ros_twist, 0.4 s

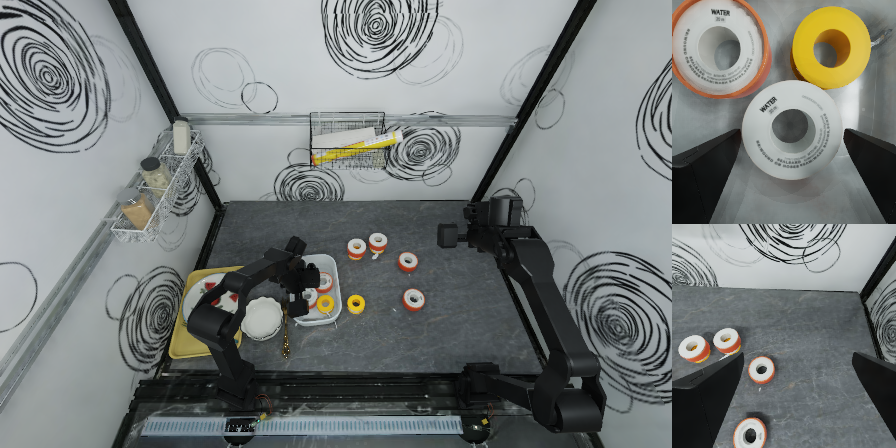R 351 -293 308, 77 4 -64, 5 -100 0, 85. L 283 158 39, 1 -26 -97, -99 -12 2, 79. Camera -123 58 896, 64 -1 -77, -1 -100 0

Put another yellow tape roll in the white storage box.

right_twist: {linear: {x: 0.000, y: 0.000, z: 0.000}, angular: {x: 0.00, y: 0.00, z: 0.00}}
right_gripper: {position: 0.085}
left_twist: {linear: {x: -0.005, y: -0.033, z: 0.118}, angular: {x: 0.02, y: 0.00, z: -0.02}}
left_gripper: {position: 0.080}
